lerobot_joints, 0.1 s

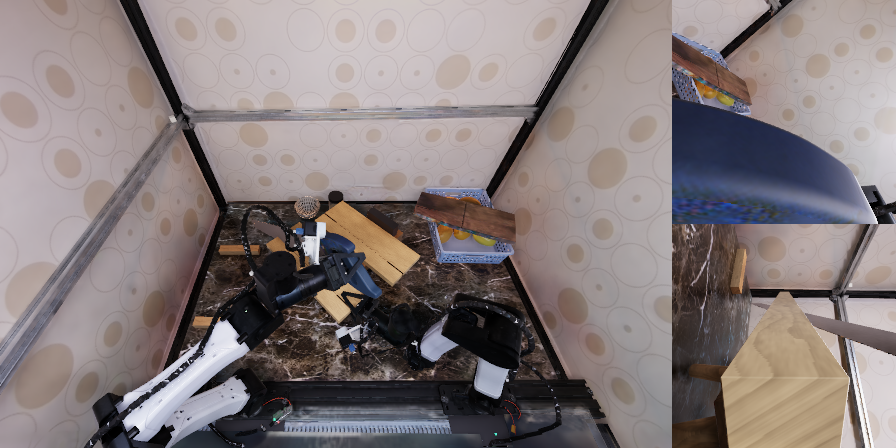R joints 59 106 23 84 8 -91, 236 47 139, 63 78 1, -1 -1 100, 19. L joints -45 54 52 -2 15 -52, 215 31 377, 50 -86 -6, -50 -34 80, 28. Camera -121 74 891, 65 0 -76, -1 -100 -1
{"right_j1.pos": 58.8, "right_j2.pos": 106.2, "right_j3.pos": 23.5, "right_j4.pos": 83.9, "right_j5.pos": 7.9, "right_j6.pos": -90.6, "right_grip.pos": 20, "left_j1.pos": -45.4, "left_j2.pos": 53.9, "left_j3.pos": 52.5, "left_j4.pos": -1.8, "left_j5.pos": 15.3, "left_j6.pos": -52.1, "left_grip.pos": 30}

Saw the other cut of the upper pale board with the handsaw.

{"right_j1.pos": 58.7, "right_j2.pos": 105.3, "right_j3.pos": 23.4, "right_j4.pos": 81.5, "right_j5.pos": 7.7, "right_j6.pos": -90.7, "right_grip.pos": 0, "left_j1.pos": -43.2, "left_j2.pos": 52.6, "left_j3.pos": 50.2, "left_j4.pos": 1.0, "left_j5.pos": 17.6, "left_j6.pos": -52.4, "left_grip.pos": 0}
